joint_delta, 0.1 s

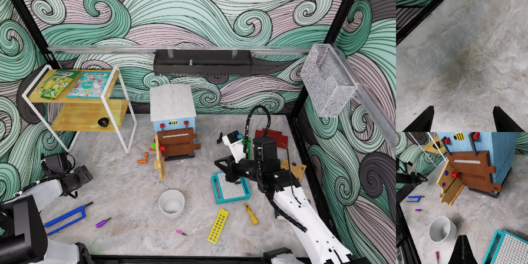R joints 14 65 49 -22 -38 1, 288 -128 239, 47 75 -47, 66 -65 -38, 0. L joints 21 83 38 -12 1 -19, 315 420 63, 52 18 -83, 58 -79 19, 72. Camera -124 -68 885, 65 1 -76, 1 -100 0

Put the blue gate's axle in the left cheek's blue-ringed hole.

L537484516408505401501
